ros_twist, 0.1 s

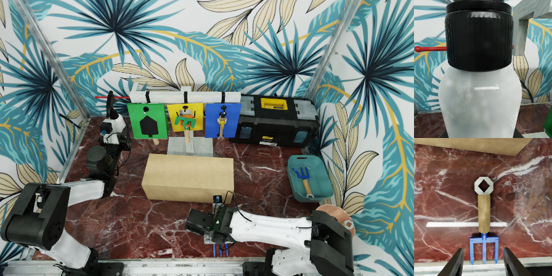R 120 -124 76, 27 -5 -96, 3 -100 6, 48. L 459 249 251, 99 -8 13, -8 -100 -1, 42. Camera -108 -64 896, 62 -2 -78, 0 -100 2

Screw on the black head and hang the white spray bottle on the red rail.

right_twist: {linear: {x: 0.000, y: 0.000, z: 0.000}, angular: {x: 0.00, y: 0.00, z: 0.00}}
right_gripper: {position: 0.048}
left_twist: {linear: {x: 0.017, y: 0.001, z: 0.004}, angular: {x: 0.00, y: 0.00, z: 0.00}}
left_gripper: {position: 0.031}
